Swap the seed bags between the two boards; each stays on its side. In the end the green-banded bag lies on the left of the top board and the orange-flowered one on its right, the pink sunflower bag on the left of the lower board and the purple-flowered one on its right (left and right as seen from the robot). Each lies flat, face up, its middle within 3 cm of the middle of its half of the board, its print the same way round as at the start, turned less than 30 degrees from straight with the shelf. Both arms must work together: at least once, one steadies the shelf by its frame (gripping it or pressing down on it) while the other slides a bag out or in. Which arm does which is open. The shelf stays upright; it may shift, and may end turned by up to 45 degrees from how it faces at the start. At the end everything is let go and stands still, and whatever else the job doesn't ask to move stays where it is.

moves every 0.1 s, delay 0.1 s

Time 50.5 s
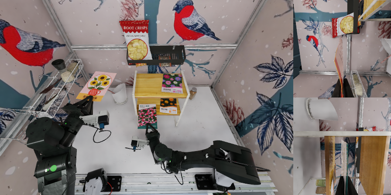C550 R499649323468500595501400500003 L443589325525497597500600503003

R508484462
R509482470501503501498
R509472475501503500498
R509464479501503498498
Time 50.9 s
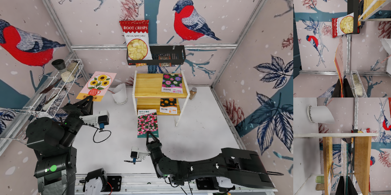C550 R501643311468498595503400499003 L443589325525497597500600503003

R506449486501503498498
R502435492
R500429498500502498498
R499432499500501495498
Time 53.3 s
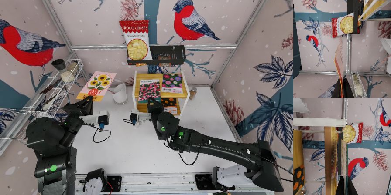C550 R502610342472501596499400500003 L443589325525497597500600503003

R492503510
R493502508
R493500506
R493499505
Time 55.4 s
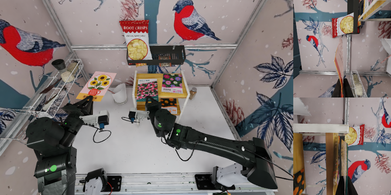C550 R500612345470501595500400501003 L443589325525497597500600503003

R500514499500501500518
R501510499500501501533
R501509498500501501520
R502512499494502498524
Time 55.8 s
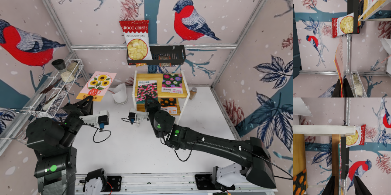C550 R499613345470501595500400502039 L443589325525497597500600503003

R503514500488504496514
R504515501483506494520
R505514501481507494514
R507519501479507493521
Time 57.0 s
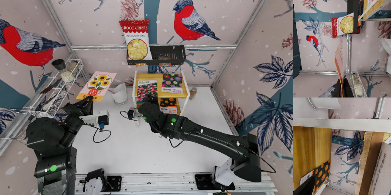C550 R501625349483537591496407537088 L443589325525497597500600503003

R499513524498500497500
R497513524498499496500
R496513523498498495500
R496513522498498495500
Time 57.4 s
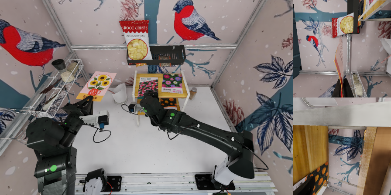C550 R501625356483537591498407537088 L443589325525497597500600503003

R496513523498498495500
R497494515498498495500
R497475507498497495500
R498471486498498495500
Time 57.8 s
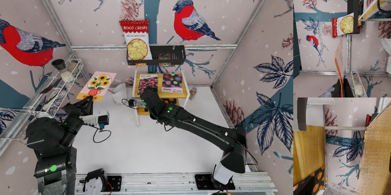C550 R499623362483538591497408538089 L443589325525497597500600503003

R503475470499499496500
R505494470498500494500
R505501460498500494500
R508497456500501496500
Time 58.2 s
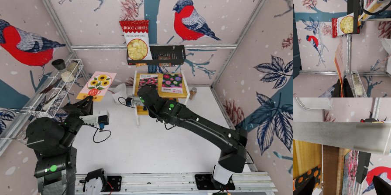C550 R497618356481540590494408540089 L443589325525497597500600503003

R512493453501502498500
R519491452502503499500
R526493454502504500500
R527495466502505499500
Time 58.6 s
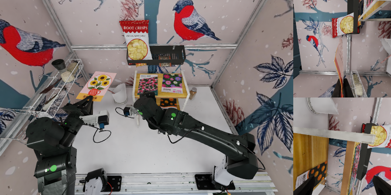C550 R499617340480541589493409540089 L443589325525497597500600503003

R536496476502504499500
R544496483502504499500
R546498486502503498500
R548493489502503500500
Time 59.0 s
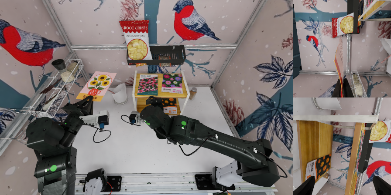C550 R507617335481541589492409540089 L443589325525497597500600503003

R550494493503502500500
R551498496502502498500
R539499497
R529497496
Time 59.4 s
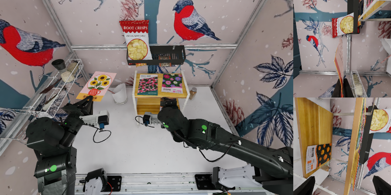C550 R523615333483539590495408539089 L443589325525497597500600503003

R524501496
R524504497
R522502497
R519501496
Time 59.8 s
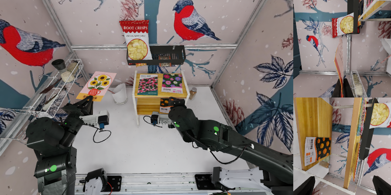C550 R529615333484540590495408539089 L443589325525497597500600503003

R515501496
R513502497
R513502498
R513502497
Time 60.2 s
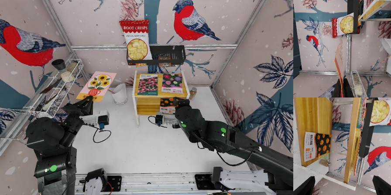C550 R533615333483540590494408539089 L443589325525497597500600503003

R513502497
R510501497
R507502498
R505502498
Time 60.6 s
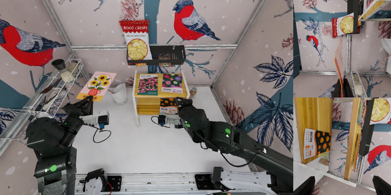C550 R535614333483540590495408539089 L443589325525497597500600503003

R504503498
R504503498
R504503498
R504503498
R505503498
R504501498
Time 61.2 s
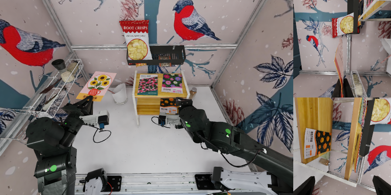C550 R535616332483540590493408539089 L443589325525497597500600503003

R503498499
R502498500
R502499500
hold
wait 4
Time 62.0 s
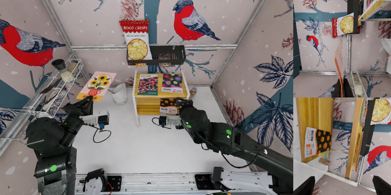C550 R536615332483539590493408539089 L443589325525497597500600503003

hold
hold
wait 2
R500499515
R500498530
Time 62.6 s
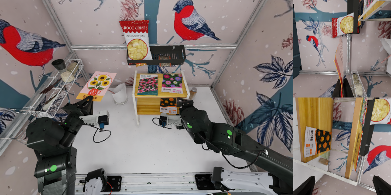C550 R536615333483539591493408538089 L443589325525497597500600503003

R498498532
R491499535
R487495537500495501500
R488490533501496503500
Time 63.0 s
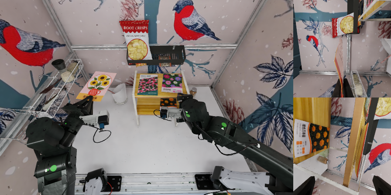C550 R539617344487541590493409540089 L443589325525497597500600503003

R489490536501496503500
R487492538501495502500
R489494531501496502500
R489502526501496501500
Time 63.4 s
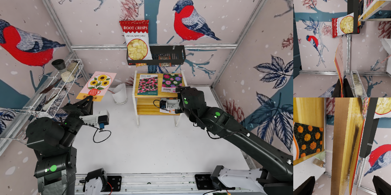C550 R539616356487540591494408540089 L443589325525497597500600503003

R489508519501495501500
R489516514501496502500
R492528510
R491537506
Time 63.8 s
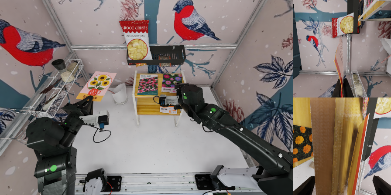C550 R538620360485539591494408539089 L443589325525497597500600503003

R492536504
R494519495
R499515484
R499515475496499497500
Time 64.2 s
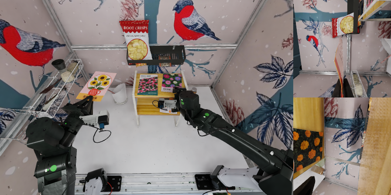C550 R538625360483535592497406535089 L443589325525497597500600503003

R498515470495499497500
R497515468495499497500
R498515468495500497500
R499515469495501497500
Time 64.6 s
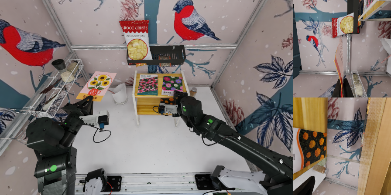C550 R536625350481535592496406534089 L443589325525497597500600503003

R500515469495501497500
R501497481502502498500
R502480492510502499500
R498471500517502501488
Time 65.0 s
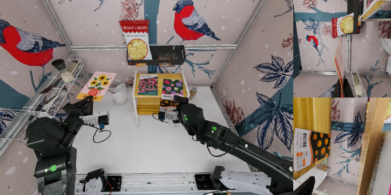C550 R536623345482531593495405531086 L443589325525497597500600503003

R494465502522502503488
R489466500524501505477
R487466499526501506483
R491472498520501505491
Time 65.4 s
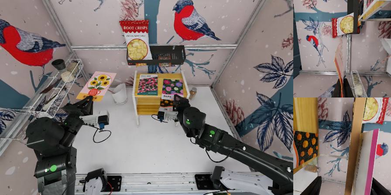C550 R534618345481514597496401513061 L443589325525497597500600503003

R494476498513501505500
R496481499507501504500
R496489499504500503500
R496494499
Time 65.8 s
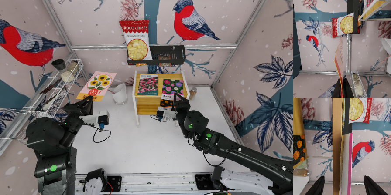C550 R534613345482503598499400503060 L443589325525497597500600503003

R495496499
R495498499
R495498499
R495499499
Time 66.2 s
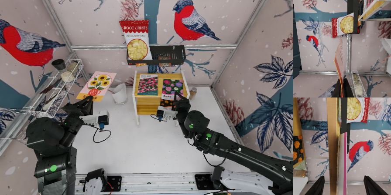C550 R534612345482502598500400502060 L443589325525497597500600503003

R495499499
R495499499
R495499499
R495499499
R495499499
R496499499
R496499499
R498500500
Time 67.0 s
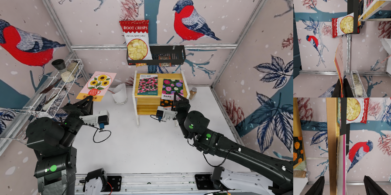C550 R533612345482502598500400502060 L443589325525497597500600503003

R498500500
hold
hold
hold
R498500501
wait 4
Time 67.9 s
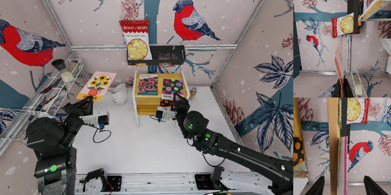C550 R533613345482502598500400502060 L443589325525497597500600503003

hold
R500498500500500500460
R500498500500500500460
R500497500500500500460
R500498500500500500479
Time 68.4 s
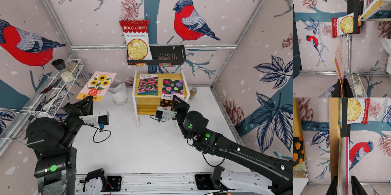C550 R533613345482502598500400502007 L443589325525497597500600503003

R500498500500500500493
hold
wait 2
R499501490498495500498 L512502495
R498504480496490499498 L524504490
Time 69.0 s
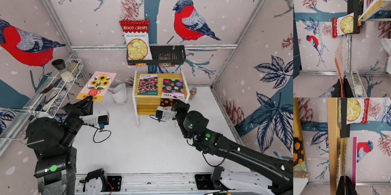C550 R532612345481502598500400502003 L444589325525496597500600504003

R498493473496488499498 L530506486
R499483469497489500498 L522509486499495501497
R500475472499493500498 L509513493497490501497
R502468475500496500498 L504515498496488501497
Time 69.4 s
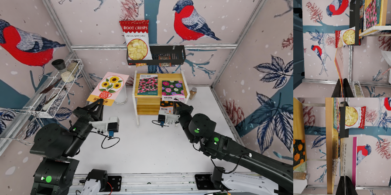C550 R531607336472503596500400503003 L459588319536494593502600506003

R505475483 L496514501497487502497
R520479487500500499498 L497512499498487502497
R531482489501502498498 L502510496499488502497
R542486491 L509508493499491501497
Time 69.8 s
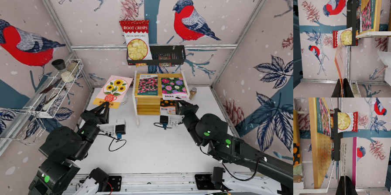C550 R533598331469501595501400502003 L463591318532497595500600503003

R548488494 L508506494500490501497
R547494498 L502504497501488500498
R542499498499499498498 L507505497501488500498
R538504497499497497498 L514506495501490500498
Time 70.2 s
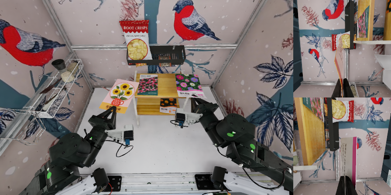C550 R552592330475498597504400499003 L471593313532497595499600503003

R536506497498496497498 L518505493501491500497
R531507497498495497498 L522505491501491499497
R525509497498493497498 L525504489501491499497
R520510497497492497498 L529504487501492498497
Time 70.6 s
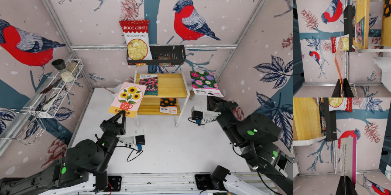C550 R566589330479496598504400497003 L481595310531497595497600504003

R509510496497492497498 L517503491501492498497
R505510496497491498498 L517504491500493497497
R506507495498491499498 L520504488500494497497
R516504495499494500498 L529507485500495497498
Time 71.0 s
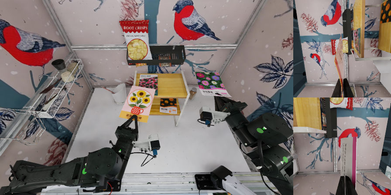C550 R572590330477497597502400498003 L490597306527497596497600504003

R517503494499494500498 L528516485500496497498
R514503494499493500498 L526528487500496499498
R508503494498492501498 L516525491500497498498
R506502493499491501498 L505526494500498496498
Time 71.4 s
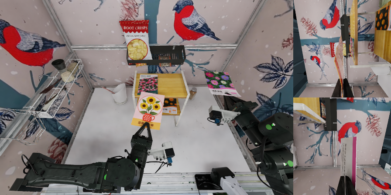C550 R582590331481497598501400497003 L502606302525497597492600505003

R506500493499491501498 L499529497500498494497
R510500494499492501498 L499538497500499496498
R511499494499492502498 L500542497
R510500496499492502498 L500541497500500497498
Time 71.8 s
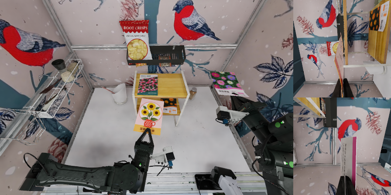C550 R590590330480497598500400497003 L502619302523497597494600505003

R511500497499492502498 L499541498500500497498
R504500497500491502498 L499528498499501496498
R497500496500492502498 L499528499499501496498
R491500496500492502498 L499531500499501495498
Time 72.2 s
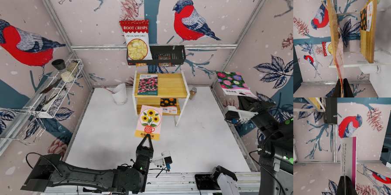C550 R594589330478498598501400498003 L501629302523497597494600505003

R492501497500494501498 L500541501500500497498
R495501497500496502498 L502542510
R496502498499498502498 L503535519500499495498
R498503498 L502520519500499493497
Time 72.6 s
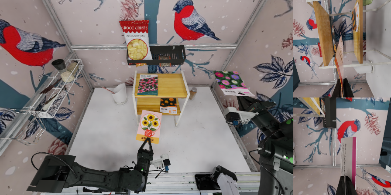C550 R592589329474497597500400497003 L501643304520498598491599504003

R498503498 L505512525500500493498
R498503498 L507506530500501494498
R498503498 L507505536500500495498
R498503498 L511503538500501496497
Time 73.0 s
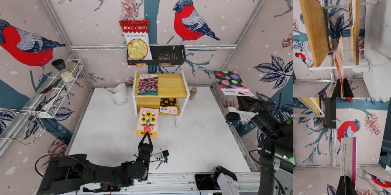C550 R592589329474497597500400497003 L500648315514498599493600503003

R498504498 L514500539500502496497
R498503498 L513499537500502495497
R499503498 L511501535499503496497
R499503498 L509504531499504497497
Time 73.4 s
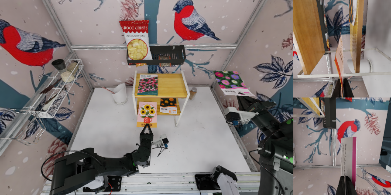C550 R592589329474497597501400497002 L501649329510498600495600503003

R499503499 L507505528499504498497
R499503499 L508505519499505499497
R499503499 L508505515499505499497
R499503499 L507503513499505499497
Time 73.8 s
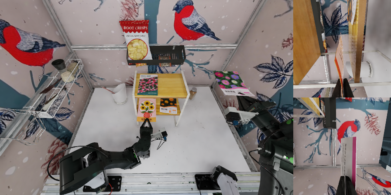C550 R592589329474497597501400497002 L501651336511499599495600501004

R499503499 L505503514499504499497
R499503499 L505503512499503499497
R499503499 L505503510499503499497
R499503498 L506503509499503499497
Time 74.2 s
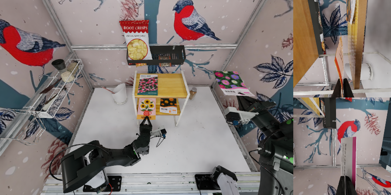C550 R592589329474497597501400497002 L500652339511500599495600501004

R499503498 L505503509499503499497
R499503499 L504503510
R499503499 L504503508
R499503499 L505501505
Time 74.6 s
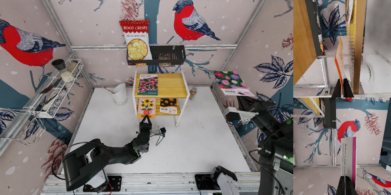C550 R592589329474497597501400497002 L500653342512501599495600500004

R499503499 L506500502
R499503499 L506498501
R499503499 L505498501
R499503499 L505499501
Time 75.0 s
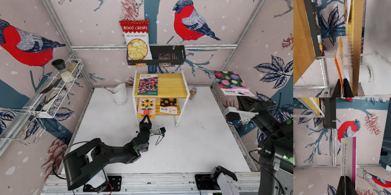C550 R592589329474497597502400497002 L500653343513501599495600500004

R499503499 L505499501
R499503499 L505499501
R499503499 L505499501
R499503499 L505499501
R499503499 L505499501
R499503499 L504499501
R499503499 L502499500
R499503499
R500503499
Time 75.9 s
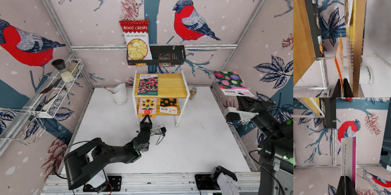C550 R592589329474497597502400497002 L501653343514501599496600500004

R500503500
R501503500
R501503501
R501503501
R501503501
R501503501
R502502501
R501503501
R502502501
R501502501
R502502501
R501502501 L500504501
R501502501 L500509501
R501502501 L500513502
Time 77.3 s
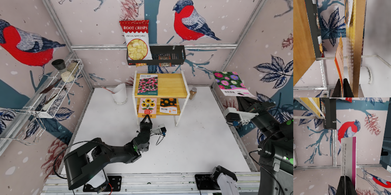C550 R591589329473497596502400498002 L501654343514501599496600500004

R502502501 L500516502
R501502501 L498512501500499499517
R501502501 L497508500500499499517
R501502501 L496507500500499499534
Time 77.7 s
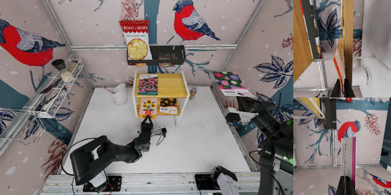C550 R591589329473497596502400498002 L502657343514501599496600499019

R501502501 L496507500500499500521
R501502501 L495510500495501501523
R501502501 L495511501489502502513
R501502501 L494512502484503503520
